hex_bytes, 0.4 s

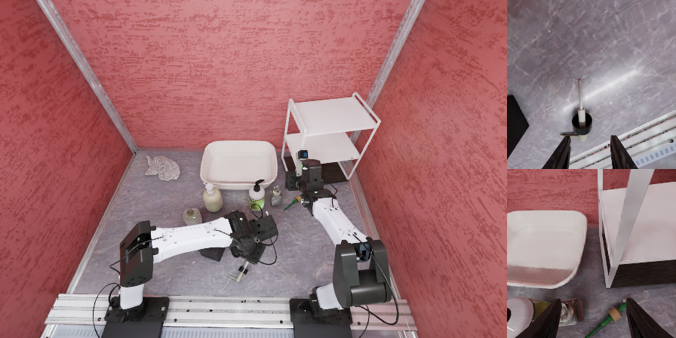R 162 699 549, -13 54 83, 99 7 11, 64. L -14 798 268, 10 99 6, 87 -6 -49, 37. Camera 898, 0 77 64, 100 0 0

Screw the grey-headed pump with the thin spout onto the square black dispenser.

7FF8067F98008008004D580280A8108017F88009A1
